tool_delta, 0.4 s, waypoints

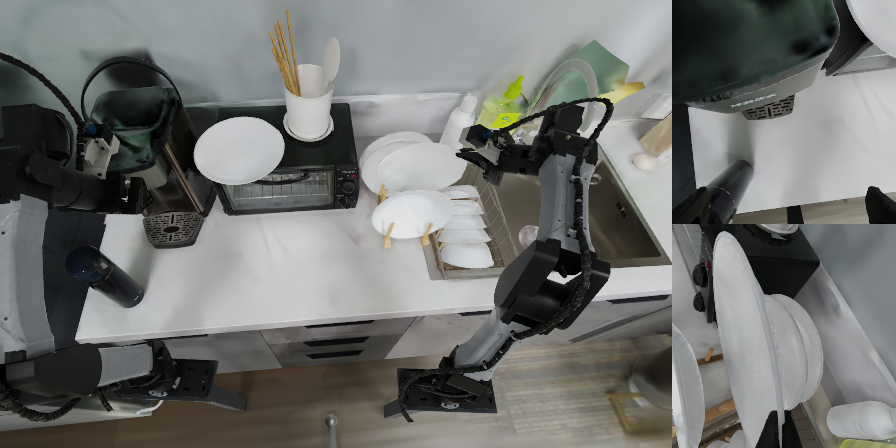R 291 580 528, -66 51 56, 35 -45 82, 4. L -382 551 377, 4 88 47, 100 -2 -3, 93. Camera 863, 2 86 51, 100 -3 0

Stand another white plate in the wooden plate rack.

R460483540503508500496 L500500500
